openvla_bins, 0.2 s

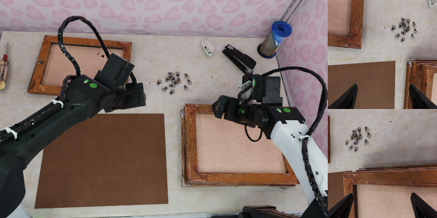R 198 4 829, -33 -7 94, 91 24 33, 91. L -99 -30 807, 26 3 97, 95 -17 -25, 80. Camera 863, 9 -43 -90

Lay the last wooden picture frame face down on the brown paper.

91 107 134 134 130 124 235 90 106 134 131 126 131 205
